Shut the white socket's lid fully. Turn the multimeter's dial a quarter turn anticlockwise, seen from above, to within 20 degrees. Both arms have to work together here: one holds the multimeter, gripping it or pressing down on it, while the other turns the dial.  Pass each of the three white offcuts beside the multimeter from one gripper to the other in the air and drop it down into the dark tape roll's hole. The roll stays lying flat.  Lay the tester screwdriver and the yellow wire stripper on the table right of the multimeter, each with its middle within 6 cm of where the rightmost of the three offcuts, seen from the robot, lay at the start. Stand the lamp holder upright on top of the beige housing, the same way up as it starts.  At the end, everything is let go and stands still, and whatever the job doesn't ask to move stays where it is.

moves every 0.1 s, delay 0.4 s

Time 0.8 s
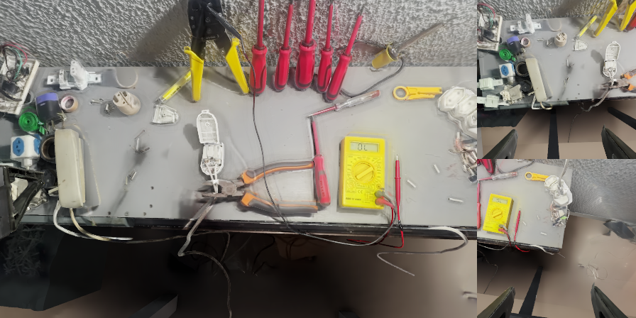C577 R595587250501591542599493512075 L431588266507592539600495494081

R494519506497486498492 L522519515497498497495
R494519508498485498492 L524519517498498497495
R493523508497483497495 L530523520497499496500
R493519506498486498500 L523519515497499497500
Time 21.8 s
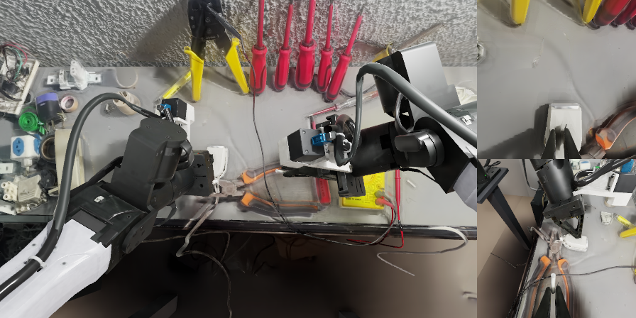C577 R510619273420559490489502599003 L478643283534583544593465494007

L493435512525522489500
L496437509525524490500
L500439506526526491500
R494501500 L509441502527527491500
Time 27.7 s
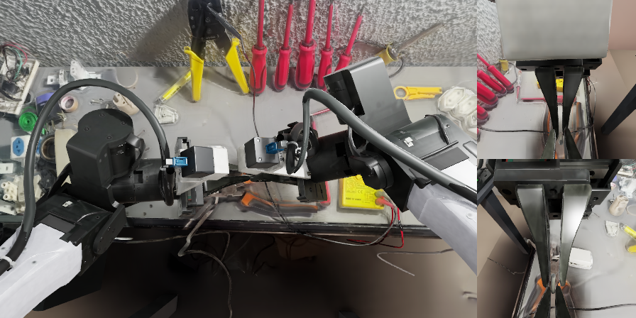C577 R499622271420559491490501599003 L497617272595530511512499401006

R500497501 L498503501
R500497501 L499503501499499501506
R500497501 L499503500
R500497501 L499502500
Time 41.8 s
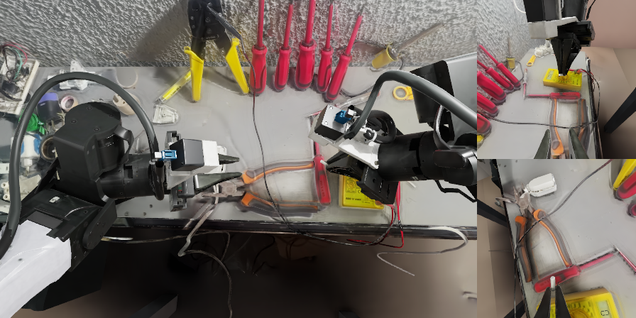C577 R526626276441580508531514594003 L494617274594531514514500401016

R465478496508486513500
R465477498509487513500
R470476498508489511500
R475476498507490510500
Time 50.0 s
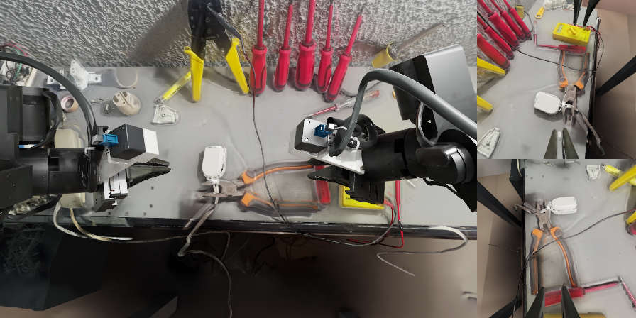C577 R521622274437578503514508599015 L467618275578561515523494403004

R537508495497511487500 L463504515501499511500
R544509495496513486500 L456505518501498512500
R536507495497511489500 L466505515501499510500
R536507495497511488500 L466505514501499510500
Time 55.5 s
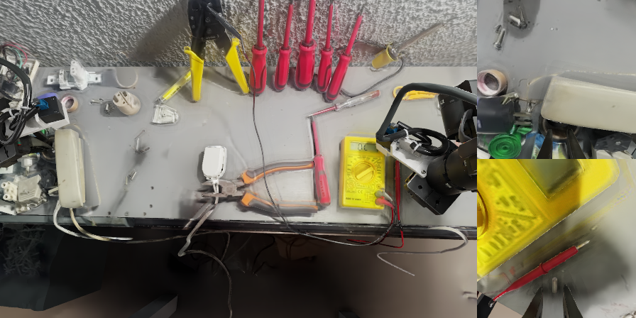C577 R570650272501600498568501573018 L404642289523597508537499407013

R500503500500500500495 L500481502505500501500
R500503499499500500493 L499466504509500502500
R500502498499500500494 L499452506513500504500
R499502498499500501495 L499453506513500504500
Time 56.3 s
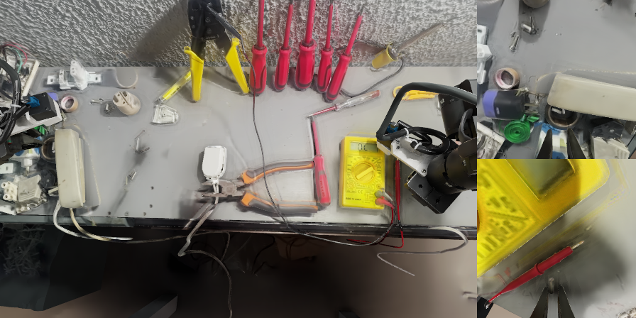C577 R570650273502600499568499573007 L404634290520597515537506407013

R498495500 L552474491503504483500
R497492500501500502506 L553475490503504483500
R497482503505500502500 L554479489503504482500
R496471506508500502500 L554483488502504482500
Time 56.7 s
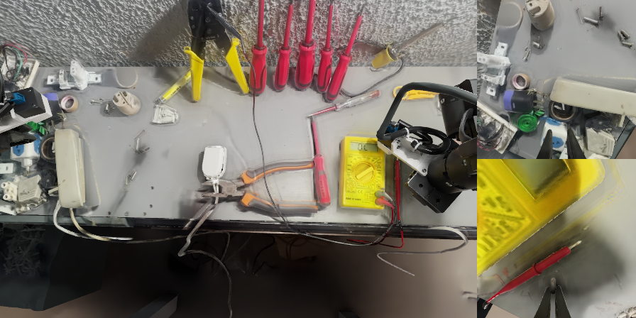C577 R570650273503600500569498573003 L408626289525595520536510407013

R496461508511500503500 L554486488502503482500
R491452508512496507500 L554486490503503482500
R486448506511493510500 L554485488502503481500
R482450504509490512500 L554485488502503481500
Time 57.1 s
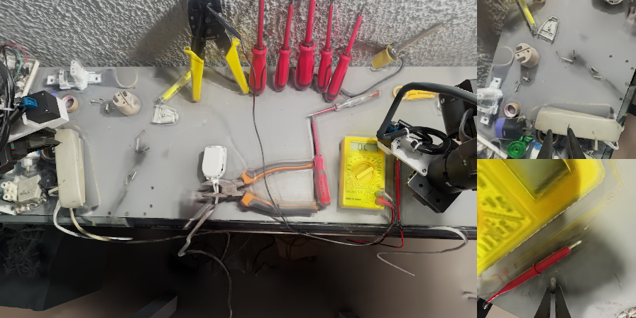C577 R570650273503600500569498573003 L422622286539590519532507405013

R476453507510488514500 L554485487501503481500
R471453512512487515500 L554485486501504481500
R467452512512486516500 L554485485500504481500
R463453511512486516500 L553485485500504481504
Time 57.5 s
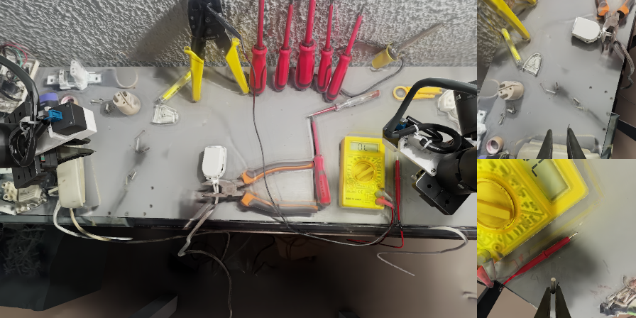C577 R568642272498600504567499574003 L437621283552583520529505404013

R458455511512485516500 L553485484499503481500
R456456509512485516500 L552485483498503481500
R455459508512485516500 L552486481497504482500
R455462507512486517500 L551486480496504482500
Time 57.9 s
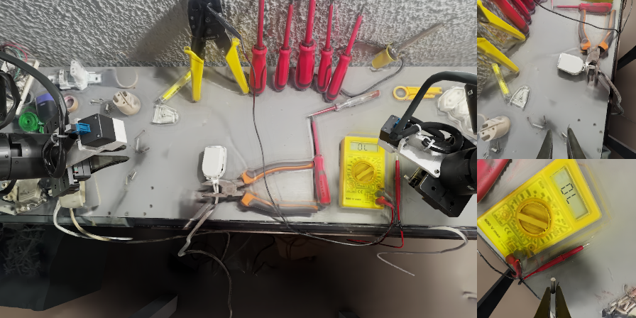C577 R562637272485599505560505580003 L452620280564574520525505403013

R455463507512486517500 L550487480496504482500
R452464507513485518500 L549488481495504481500
R449465507513485518500 L549490481494505481500
R454467505511486517500 L541492482492505483500
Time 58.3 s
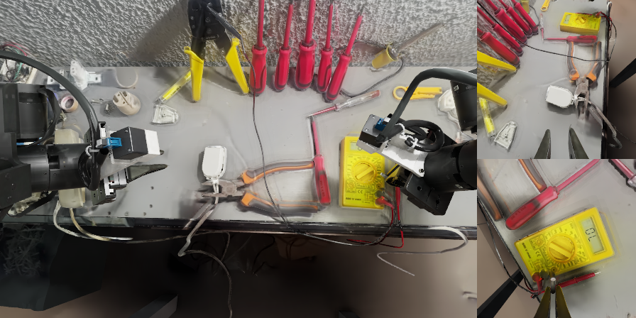C577 R551633272471596505548510587003 L467619277575562520522505403016

R453469503510486517500 L538497484491506484500
R451470504510485518500 L537503489491506483500
R456473505510486517500 L532509489490506486500
R454475504509486517500 L519513486486505492500
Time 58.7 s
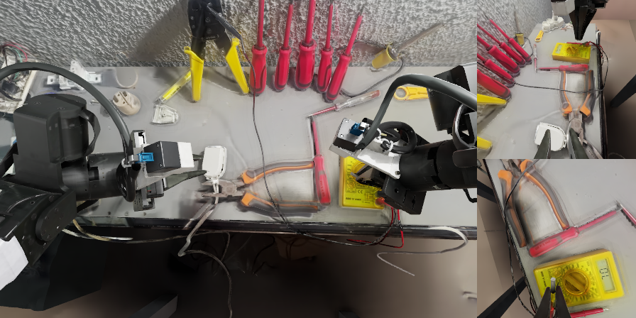C577 R539630272457590505536512593003 L482617275586548520518508402016

R452477503508485518500 L510508488488503496500
R456478502507486516500 L506503492492503498500
R456477501507486517500 L506503493494503499500
R459476503508487516500 L506503493495503499500
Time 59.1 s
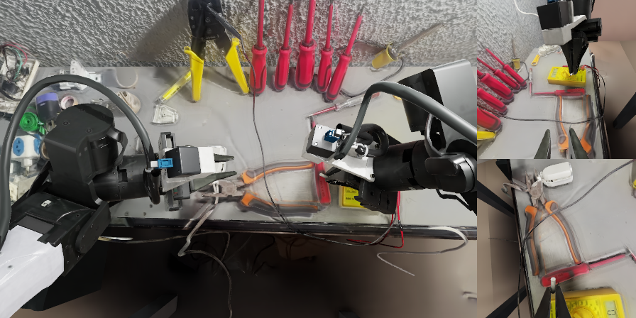C577 R526627272445583504523511597003 L492616274593533517515507401016

R461476503508488516500 L506503494496503499500
R468477502507490513500 L505503495496502499500
R473478501506490512500 L503502498
R476478503506491512500
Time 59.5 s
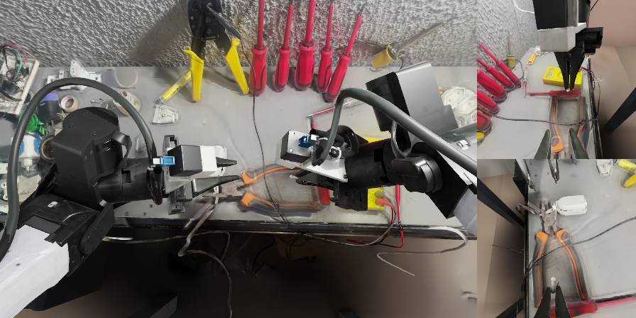C577 R515627272435576499510510599003 L493617273594532515515502401016

R477479503507491511500
R479479502507492510500
R480479502507493510500
R481478503506493510500
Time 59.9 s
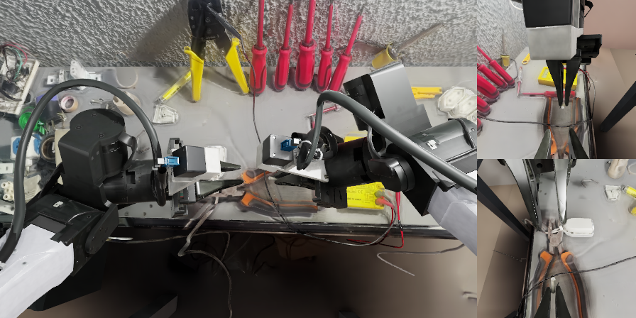C577 R507627271428569495502509600003 L494618272594532512513498401016

R482480503506493509500
R483480502506493509500
R485480502506494508500
R488479503506496507500
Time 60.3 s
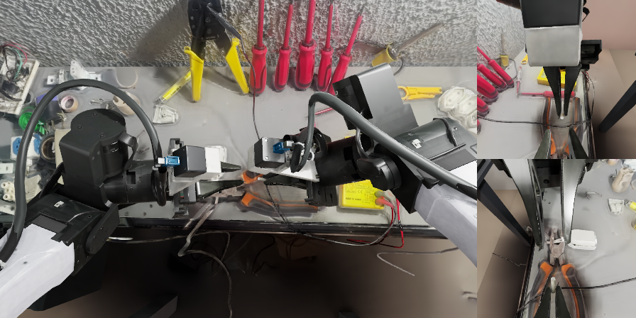C577 R504627271425566492496507600003 L494618272594532511513497401016

R490479504506497506500
R491480504505497505500
R491480503505497505500
R491480503505497505500
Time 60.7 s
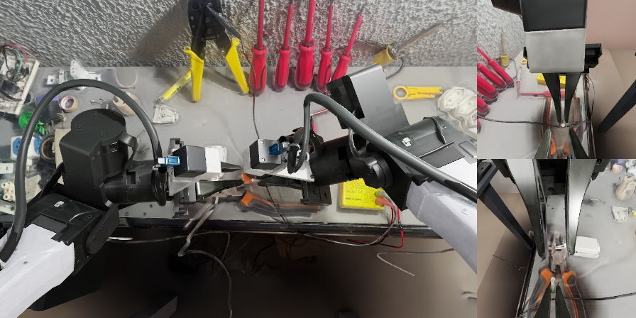C577 R501627270422562490492507599003 L494618272594532511513497401016

R493484501504497504500
R495488501503498503500
R498492501
R499495500
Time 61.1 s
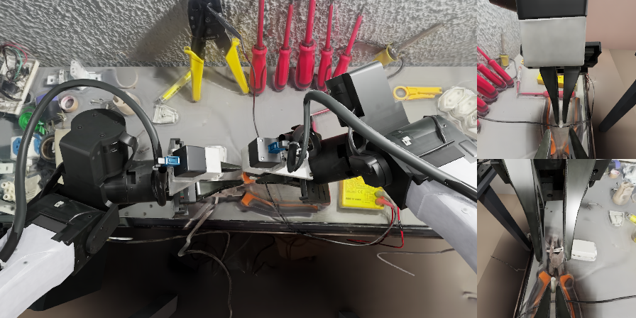C577 R500625271421561490491505600003 L494618272594532511513497401016

R500496500
R500497500
R500497500
R500497500
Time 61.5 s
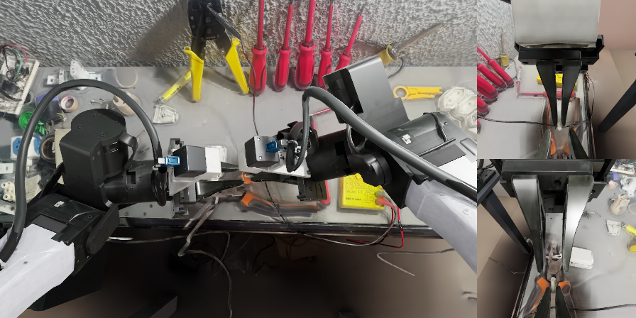C577 R499623272420559490489502599003 L494618272594532511513497401016

R500497500
R500497500
R501497500
R501497500
R501497500
R501497500
R500497500
R500498500 L502502500
L505504500
L506506500
L505507500
L502505501
L500503501
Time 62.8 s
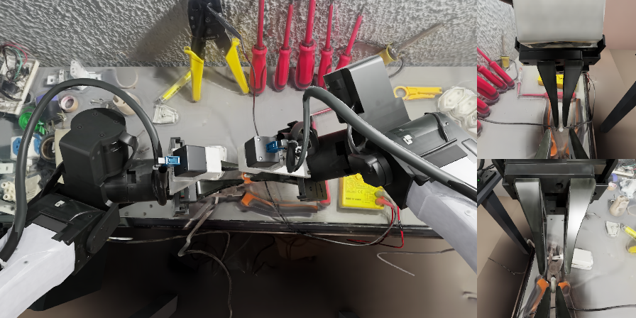C577 R498622271419558490489502599003 L495618272594531511513498401016

L500502501
L500502501
L500502501499499501495
L499502501500499501495
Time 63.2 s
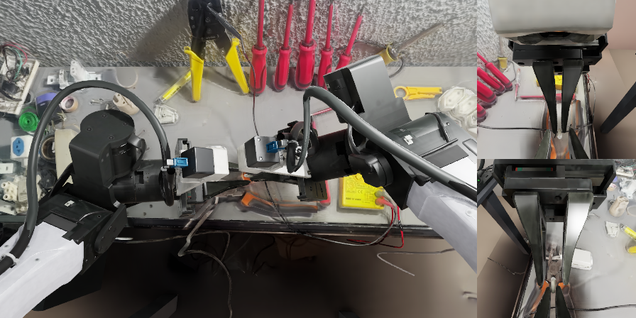C577 R498622271419558490489502599003 L496619272595531511512499401016

L499501500500500500494
L500501500500500500495
L500501499500500500495
L499500500500500500495
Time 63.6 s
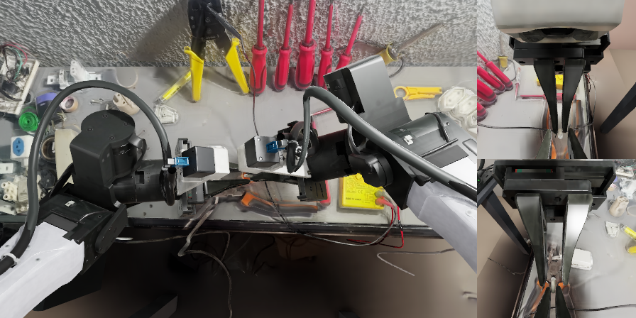C577 R498622271419558490489502599003 L497619272594531511513498401013

hold
hold
hold
L499500500500500500506
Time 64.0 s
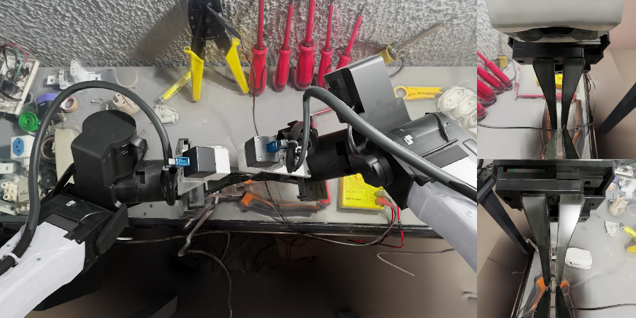C577 R499622272420559491489501599003 L497619272594531511513498401004

hold
hold
hold
R500500500499500500514
R500500500499500500512
R500500500499500500506
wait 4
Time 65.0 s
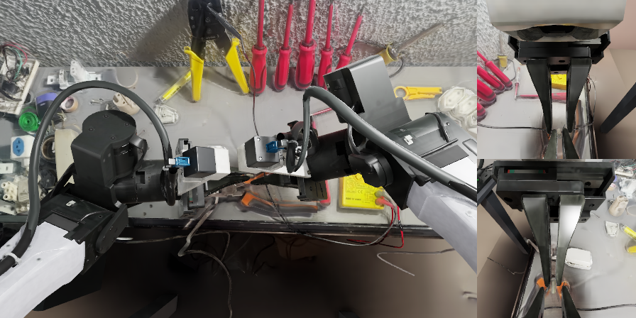C577 R499622272420559490489501599015 L497619272594531511513498401004

hold
R514498505502504495500 L485497500499499506500
R529496509503507490500 L470495500498497511500
R531495511504508489500 L470485505506497509500
